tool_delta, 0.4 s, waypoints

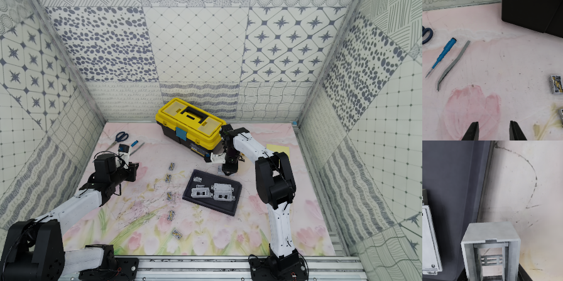R 76 829 498, -11 99 -1, 10 3 99, 35. L -340 761 483, 14 59 80, 98 0 -17, 28. Camera 886, 0 77 63, 100 0 0

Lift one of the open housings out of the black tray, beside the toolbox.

R459518501498493498493 L500500500500500500501
